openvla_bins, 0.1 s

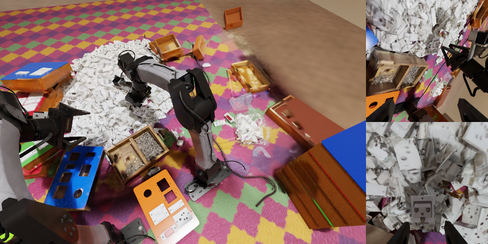R -204 -89 769, -28 36 89, 42 -79 45, 47. L -323 11 549, 39 -6 92, 25 -95 -17, 83. Camera 707, 0 -57 -82

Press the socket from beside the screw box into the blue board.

128 131 131 126 127 127 132 128 128 128 128 128 128 227
